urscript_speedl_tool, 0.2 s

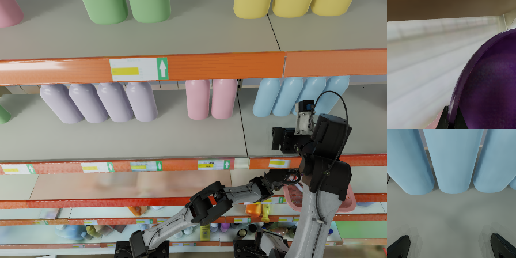R 276 579 386, -1 56 82, 100 2 0, 92. L 404 798 446, 66 -24 71, 75 29 -60, 7. Camera 984, -2 82 57, 100 3 0

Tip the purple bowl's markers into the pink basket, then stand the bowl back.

speedl(in_tool([0.000, 0.000, 0.000, 0.00, 0.00, 0.00]), a=5) # right
rq_move(0) # right
speedl(in_tool([-0.083, -0.009, -0.047, 0.41, -0.58, -0.72]), a=5) # left
rq_move(255) # left
